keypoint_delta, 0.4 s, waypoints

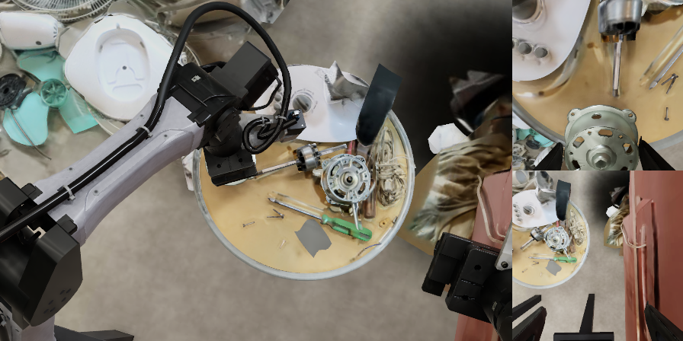R 244 589 59, 14 89 44, 95 0 -30, 92. L -34 812 247, 14 99 2, 24 -1 -97, 67. Camera 887, 0 97 26, 100 0 0

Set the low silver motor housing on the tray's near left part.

R500500500 L493510456501499505505499493
